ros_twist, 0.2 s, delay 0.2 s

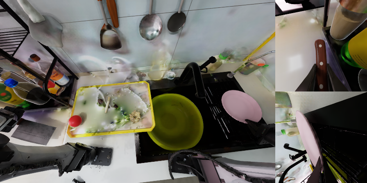R 201 -537 15, 77 18 -61, -61 -6 -79, 5. L 128 646 74, 11 73 -68, 99 -14 1, 26. Camera 66 -9 551, 46 7 -88, 7 -100 -4

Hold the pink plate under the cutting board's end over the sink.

right_twist: {linear: {x: -0.014, y: -0.019, z: 0.054}, angular: {x: -0.01, y: -0.11, z: -0.03}}
right_gripper: {position: 0.000}
left_twist: {linear: {x: -0.005, y: -0.007, z: -0.013}, angular: {x: -0.03, y: 0.03, z: 0.01}}
left_gripper: {position: 0.000}
